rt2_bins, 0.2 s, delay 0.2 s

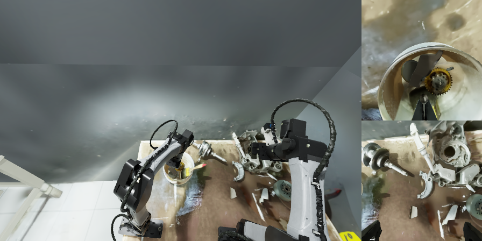R 275 -273 314, 48 1 -88, 1 -100 -1, 93. L 282 115 123, 9 15 -98, 97 -23 6, 4. Camera -79 66 854, 68 4 -73, 9 -100 3

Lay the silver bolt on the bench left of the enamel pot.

0 128 128 128 128 128 128 0 142 147 125 129 129 128 255
